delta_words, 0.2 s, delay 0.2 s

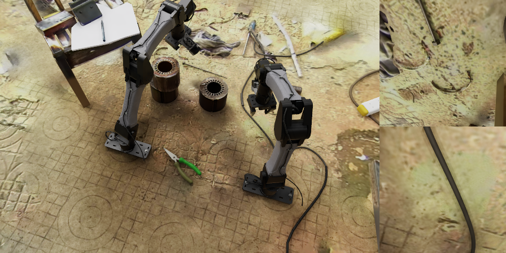R 295 1014 682, 3 100 -4, 99 -3 14, 59. L -48 900 973, 2 94 34, -65 27 -71, 52. Camera 1135, 0 86 52, 100 0 0

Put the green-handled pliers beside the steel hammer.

R left 54 up 9 near 25 tipaway 2 ccw 7 tipleft 2 open 6 L left 39 up 28 near 60 cw 4 tipleft 7 open 8
